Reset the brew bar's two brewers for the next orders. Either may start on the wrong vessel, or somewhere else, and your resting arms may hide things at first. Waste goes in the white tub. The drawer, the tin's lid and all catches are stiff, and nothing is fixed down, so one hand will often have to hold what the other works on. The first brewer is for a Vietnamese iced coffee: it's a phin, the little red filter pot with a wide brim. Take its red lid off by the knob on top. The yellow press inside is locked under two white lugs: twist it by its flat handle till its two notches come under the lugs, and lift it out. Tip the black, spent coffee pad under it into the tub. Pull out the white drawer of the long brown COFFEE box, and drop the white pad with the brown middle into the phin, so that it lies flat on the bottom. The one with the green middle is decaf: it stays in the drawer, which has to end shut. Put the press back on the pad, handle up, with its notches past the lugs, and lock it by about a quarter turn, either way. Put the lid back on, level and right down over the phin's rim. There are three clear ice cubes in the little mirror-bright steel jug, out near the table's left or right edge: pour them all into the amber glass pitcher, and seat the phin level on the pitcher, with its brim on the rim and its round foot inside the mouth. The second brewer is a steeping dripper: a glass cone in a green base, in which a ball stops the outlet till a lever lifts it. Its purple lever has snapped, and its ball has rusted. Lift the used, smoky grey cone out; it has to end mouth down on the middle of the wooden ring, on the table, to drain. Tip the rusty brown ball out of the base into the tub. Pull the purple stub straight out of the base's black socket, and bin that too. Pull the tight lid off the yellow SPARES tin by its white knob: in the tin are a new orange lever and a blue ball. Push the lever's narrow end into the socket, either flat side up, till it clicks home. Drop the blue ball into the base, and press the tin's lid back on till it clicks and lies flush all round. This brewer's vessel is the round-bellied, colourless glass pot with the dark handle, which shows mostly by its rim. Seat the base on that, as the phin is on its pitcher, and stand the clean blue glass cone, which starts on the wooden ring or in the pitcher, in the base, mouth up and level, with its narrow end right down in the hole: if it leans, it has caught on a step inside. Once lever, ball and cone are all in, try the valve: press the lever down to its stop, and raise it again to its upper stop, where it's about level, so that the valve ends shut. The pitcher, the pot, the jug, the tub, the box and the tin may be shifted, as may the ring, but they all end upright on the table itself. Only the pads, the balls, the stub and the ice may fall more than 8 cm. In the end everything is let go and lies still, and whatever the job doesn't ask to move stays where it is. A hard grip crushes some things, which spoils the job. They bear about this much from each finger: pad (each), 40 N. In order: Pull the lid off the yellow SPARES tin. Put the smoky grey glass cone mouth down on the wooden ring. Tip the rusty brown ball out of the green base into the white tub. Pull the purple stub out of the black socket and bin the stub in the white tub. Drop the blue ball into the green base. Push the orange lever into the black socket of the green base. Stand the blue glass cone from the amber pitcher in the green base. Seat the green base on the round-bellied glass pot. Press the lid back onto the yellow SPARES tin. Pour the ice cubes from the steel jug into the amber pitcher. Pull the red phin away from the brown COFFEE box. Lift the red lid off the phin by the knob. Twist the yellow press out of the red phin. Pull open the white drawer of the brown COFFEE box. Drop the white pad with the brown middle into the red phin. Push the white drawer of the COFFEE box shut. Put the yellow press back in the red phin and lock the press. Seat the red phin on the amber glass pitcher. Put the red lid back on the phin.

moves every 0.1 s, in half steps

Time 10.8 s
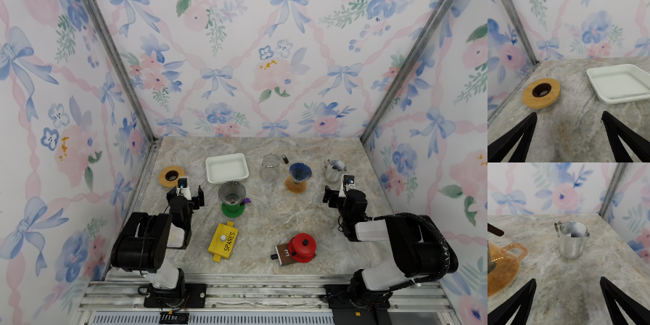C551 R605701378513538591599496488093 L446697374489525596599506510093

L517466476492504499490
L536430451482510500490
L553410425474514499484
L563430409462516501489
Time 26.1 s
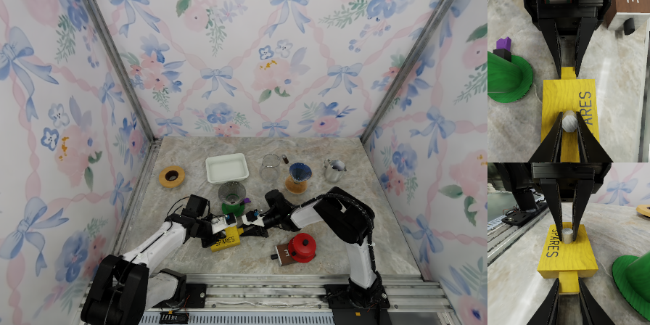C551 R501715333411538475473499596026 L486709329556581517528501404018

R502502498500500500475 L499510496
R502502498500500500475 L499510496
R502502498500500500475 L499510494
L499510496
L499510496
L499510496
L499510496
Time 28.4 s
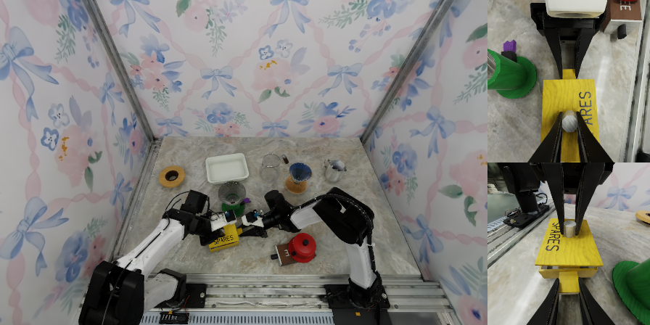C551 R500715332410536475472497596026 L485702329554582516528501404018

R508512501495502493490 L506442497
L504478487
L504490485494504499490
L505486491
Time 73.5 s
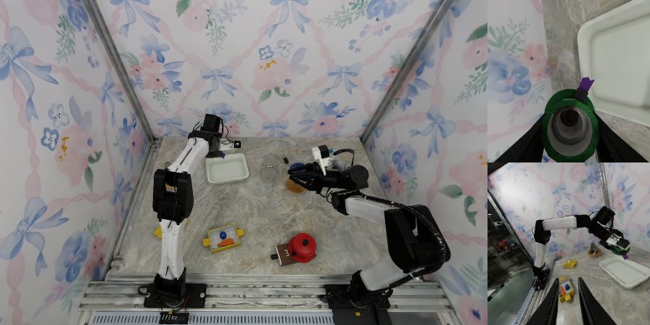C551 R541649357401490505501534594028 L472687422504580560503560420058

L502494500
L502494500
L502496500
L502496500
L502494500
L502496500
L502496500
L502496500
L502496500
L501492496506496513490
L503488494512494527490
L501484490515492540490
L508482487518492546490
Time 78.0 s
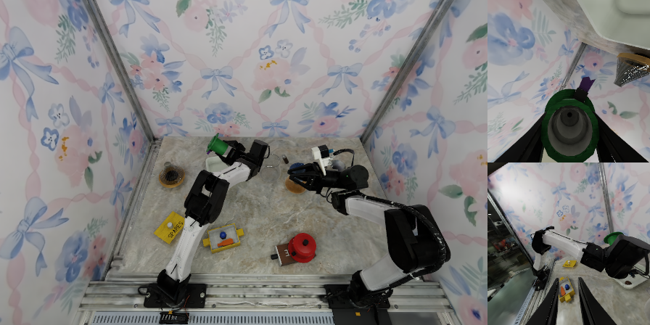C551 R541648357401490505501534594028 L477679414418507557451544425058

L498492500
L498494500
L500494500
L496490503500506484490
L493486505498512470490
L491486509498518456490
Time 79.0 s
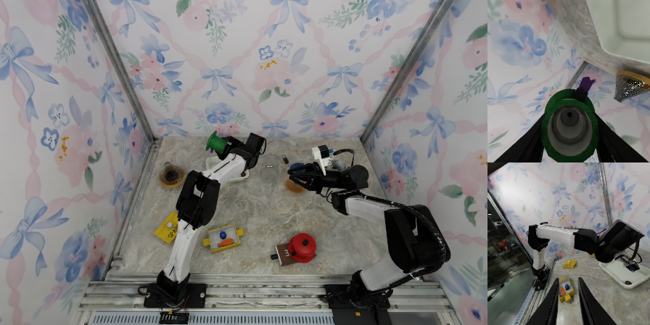C551 R541648357401490505501534594028 L477676416432529567457558431058

L487524512489520443490
L493526511488520441490
L495520511488520441490
L498512512490518439490
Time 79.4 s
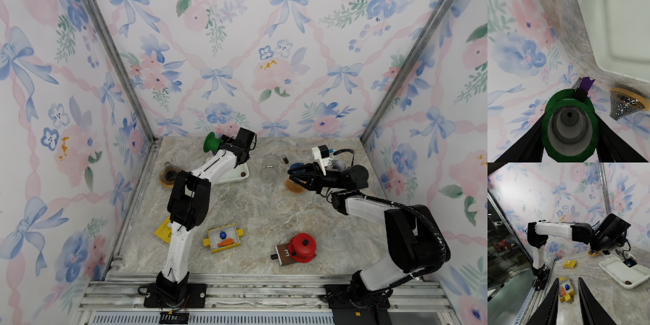C551 R541648357401490505501534594028 L474679417447548570467564431058

L498508512490516439490
L497508510488516437490
L502508512486516437490
L506502513486514437490
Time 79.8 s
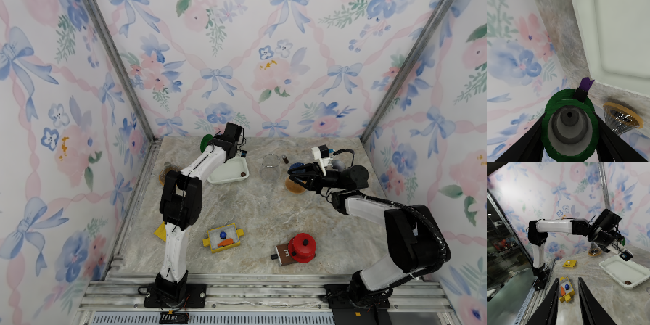C551 R541648357401490505501534594028 L471683418465565568479565427058

L510494515487514435490
L514490518489512435490
L516496516487512435490
L524494499484510436490
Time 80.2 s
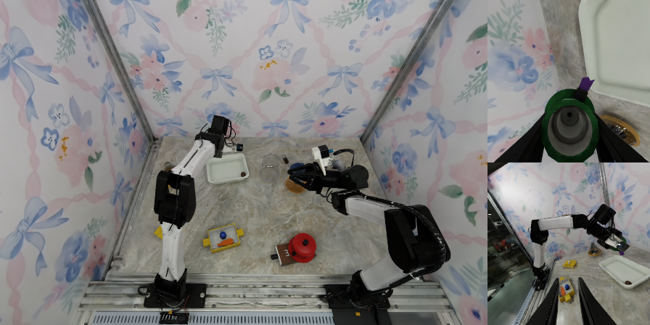C551 R541648357401490505501534594028 L470682420485575564493564424058

L532496486480510436490
L547500456474510439490
L558496434472508441490
L553488439478506452490
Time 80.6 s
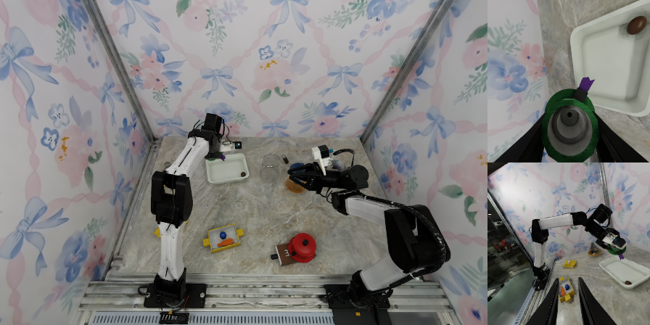C551 R541648357401490505501534594028 L474684415505583555505555417058

L553484429478504454490
L554488422478502454490
L551498425476502457490
L552506423474502457490
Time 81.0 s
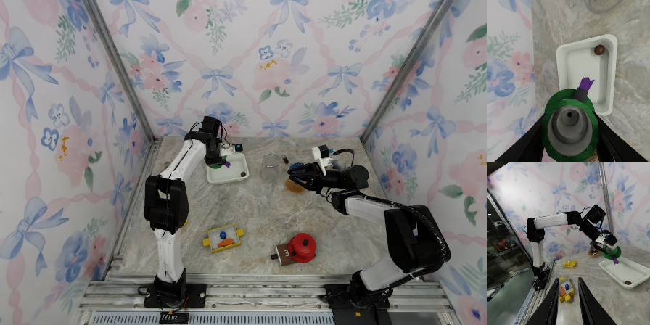C551 R541648357401490505501534594028 L478684405517587547514545412058

L558508422474502455490
L557508424476502457490
L563508423476504455490
L567506425478504452490
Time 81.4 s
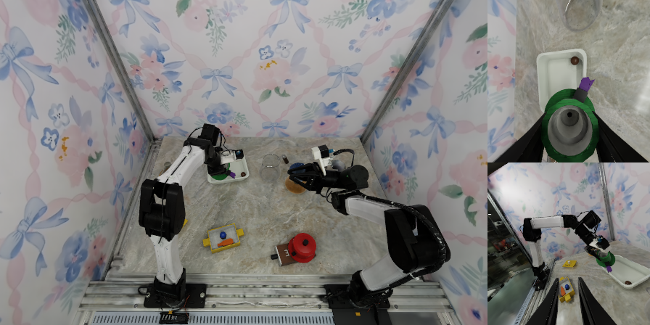C551 R541648357401490505501534594028 L483688393528589537520532407058

L564506433480504454490
L566510433480504452490
L568512435482502452490
L566514435482502452490
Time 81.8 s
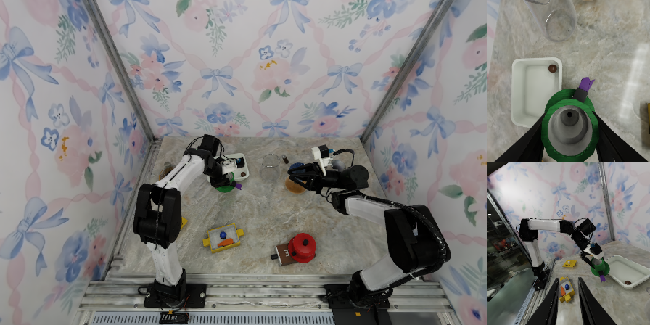C551 R541648357401490505501534594028 L488694381540587527525518405058

L567522439482504452490
L564522449484504454490
L559522456486504457490
L551506471489504465490
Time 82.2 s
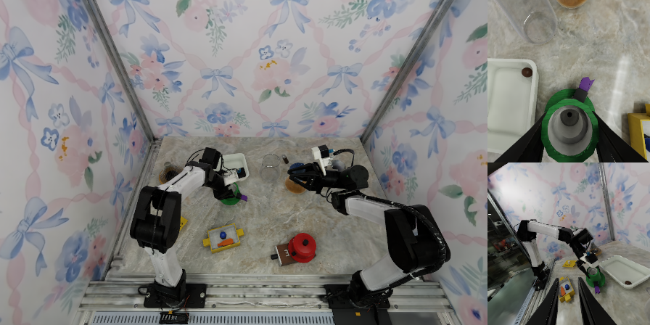C551 R541648357401490505501534594028 L493702372550584520527507404058

L544502484494504469490
L539500493498504472490
L533508490497504474490
L530510486495506476490
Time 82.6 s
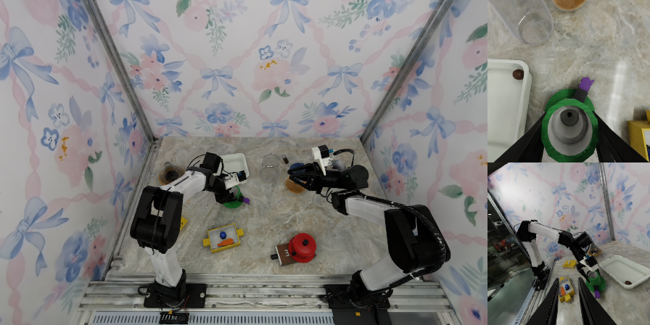C551 R541648357401490505501534594028 L494705371554581521528505404058

L531506490495506478490
L529506492495506478490
L527508492493506481490
L527512490492506483490
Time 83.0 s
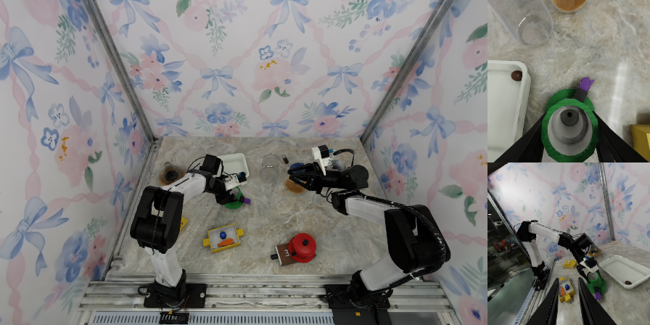C551 R541648357401490505501534594028 L495706372556580522528507404058

L525518491492506483490
L525518489490506483490
L524518487488506483490
L524514487488506483490
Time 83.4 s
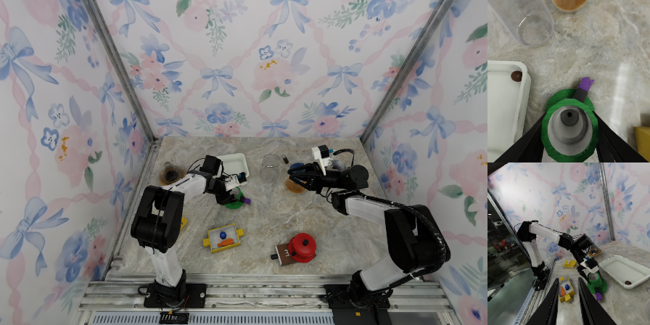C551 R541648357401490505501534594028 L495707372556580523529508404058

L524510487488506483490
L524510485488506483490
L524510485488506483490
L520508485490506485490
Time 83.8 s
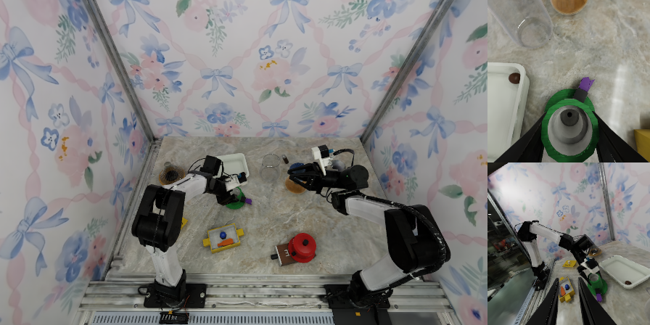C551 R541648357401490505501534594028 L497707372559578522528505404058

L516506486491506489490
L511506489493504493490
L505504491494502497490
L501504492
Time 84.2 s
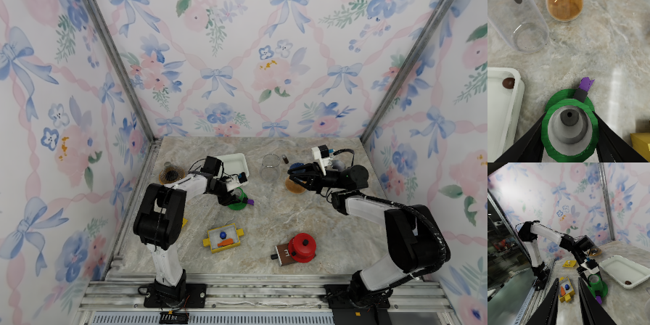C551 R541648357401490505501534594028 L498707371563576519527502404058

L499504494
L497504494
L497504496
L497504496
L497504496
L497504496
L497504496
L497504496
L497504496
L497504496
L498502498
